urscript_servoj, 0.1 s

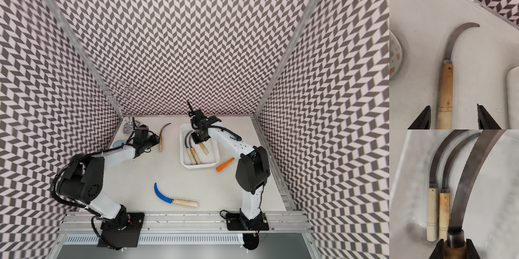R joints 31 111 102 -59 1 3, 394 -73 160, 30 17 -94, 47 -88 -1, 21. L joints -12 99 53 4 -1 -33, 448 218 90, 73 -13 -67, 21 -89 40, 48. Camera -42 -58 798, 63 1 -78, 0 -100 -1
servoj([0.5344, 1.9435, 1.7771, -1.0283, 0.0101, 0.0543]) # right
rq_move(199) # right
servoj([-0.2020, 1.7257, 0.9304, 0.0698, -0.0195, -0.5830]) # left
rq_move(125) # left

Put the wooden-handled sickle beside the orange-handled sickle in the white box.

servoj([0.5160, 1.9624, 1.7568, -0.9846, 0.0386, 0.0798]) # right
rq_move(255) # right
rq_move(123) # left
